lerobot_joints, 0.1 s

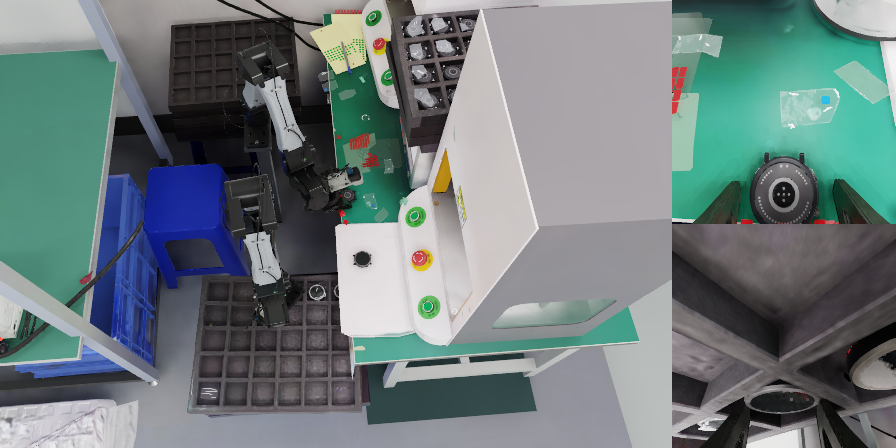R joints -82 116 42 -29 -17 54, 77 -357 -89, 26 26 -93, -67 75 3, 48. L joints -66 109 55 -17 -41 -61, 246 -127 14, 70 5 -72, 4 -100 -2, 66. Camera 152 -873 1353, 4 44 -90, 100 -8 0
{"right_j1.pos": -81.9, "right_j2.pos": 116.1, "right_j3.pos": 41.9, "right_j4.pos": -29.4, "right_j5.pos": -16.8, "right_j6.pos": 54.4, "right_grip.pos": 52, "left_j1.pos": -66.0, "left_j2.pos": 109.3, "left_j3.pos": 54.7, "left_j4.pos": -17.0, "left_j5.pos": -41.2, "left_j6.pos": -61.5, "left_grip.pos": 71}

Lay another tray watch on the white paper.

{"right_j1.pos": -81.9, "right_j2.pos": 116.3, "right_j3.pos": 42.0, "right_j4.pos": -29.4, "right_j5.pos": -16.9, "right_j6.pos": 54.4, "right_grip.pos": 51, "left_j1.pos": -66.0, "left_j2.pos": 109.3, "left_j3.pos": 54.7, "left_j4.pos": -17.0, "left_j5.pos": -41.2, "left_j6.pos": -61.4, "left_grip.pos": 68}
